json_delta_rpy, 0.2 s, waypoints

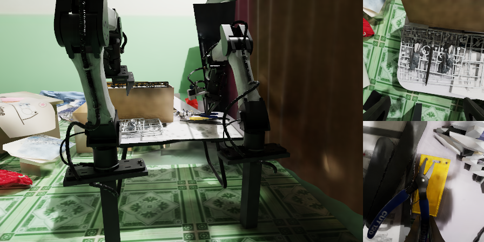R 426 -234 32, -1 24 -97, 100 -4 -2, 11. L 256 182 168, 45 0 -89, 0 -100 0, 92. Camera -696 211 315, 93 -27 -26, -28 -96 -1

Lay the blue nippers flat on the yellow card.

{"right": {"position": {"x": 16.2, "y": 2.4, "z": -4.0}, "rotation": {"roll": 1.0, "pitch": -1.9, "yaw": -2.0}, "grip": 0.00}, "left": {"position": {"x": 0.0, "y": 0.0, "z": -0.1}, "grip": 1.00}}
